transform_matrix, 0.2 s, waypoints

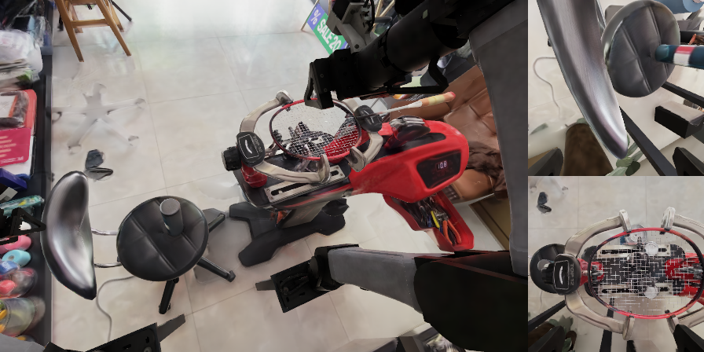R 279 -275 1242, 45 -1 -89, 0 -100 1, 92. L 357 422 824, -4 -44 -90, -9 -89 44, 91. Camera 46 -10 1503, 38 -30 -88, -35 -92 17
right matrix: 0.894 0.002 0.448 0.279 0.006 -1.000 -0.008 -0.275 0.448 0.010 -0.894 1.242; gripper: 0.092
left matrix: 0.995 -0.092 -0.035 0.357 -0.098 -0.893 -0.439 0.422 0.009 0.440 -0.898 0.824; gripper: 0.091

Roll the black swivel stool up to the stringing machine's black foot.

left matrix: 0.996 -0.088 -0.016 0.361 -0.086 -0.895 -0.438 0.426 0.024 0.437 -0.899 0.829; gripper: 0.092
